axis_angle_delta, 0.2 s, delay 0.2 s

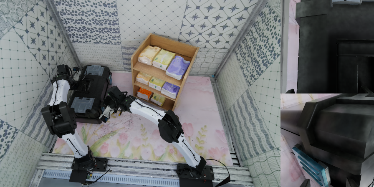R 314 262 144, 17 76 -62, 13 61 78, 45. L 441 445 164, 51 0 -86, 0 -100 0, 79. Camera -138 0 959, 57 4 -82, 7 -100 0

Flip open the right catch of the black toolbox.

right position: -0.4 -0.5 -4.5; rotation: -0.65 0.54 -0.53 2.1; gripper: 4.5
left position: -0.6 -0.5 4.8; rotation: 0.88 0.43 -0.20 0.7; gripper: 7.8
